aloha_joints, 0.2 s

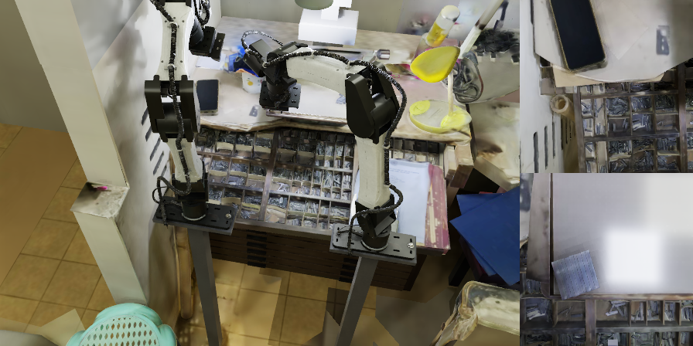R joints 54 103 91 -61 22 48, 287 55 159, 46 -1 -89, 3 -100 2, 3. L joints 12 77 98 -84 6 12, 276 269 307, 48 -1 -88, -3 -100 0, 94. Camera -726 -84 1020, 66 13 -74, 19 -98 0
[0.209, 1.339, 1.714, -1.461, 0.109, 0.205, 1.00, 0.940, 1.805, 1.586, -1.058, 0.384, 0.844, 0.03]

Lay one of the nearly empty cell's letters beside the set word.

[0.209, 1.339, 1.714, -1.461, 0.109, 0.205, 1.00, 0.940, 1.797, 1.574, -1.029, 0.409, 0.845, 0.00]
